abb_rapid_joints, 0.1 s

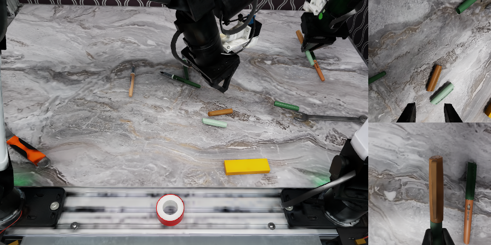R joints -8 107 79 -44 -6 -9, 411 -345 72, 31 6 -95, 4 -100 -5, 10. L joints -59 111 90 -46 1 -4, 236 -88 104, 19 -33 -93, -83 -56 3, 31. Camera -195 -3 489, 64 -3 -77, -1 -100 3
T_ROB_R: MoveAbsJ [-8.2,107.2,78.8,-44.4,-5.5,-9.0], vmax, fine, tool0;
T_ROB_R: g_MoveTo 10.2;
T_ROB_L: MoveAbsJ [-58.5,111.1,89.9,-46.0,1.0,-3.5], vmax, fine, tool0;
T_ROB_L: g_MoveTo 31.4;

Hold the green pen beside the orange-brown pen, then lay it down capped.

T_ROB_R: MoveAbsJ [-8.5,110.6,77.8,-43.3,-1.6,-8.3], vmax, fine, tool0;
T_ROB_R: g_MoveTo 0.0;
T_ROB_L: MoveAbsJ [-58.5,118.2,98.1,-55.4,4.0,14.7], vmax, fine, tool0;
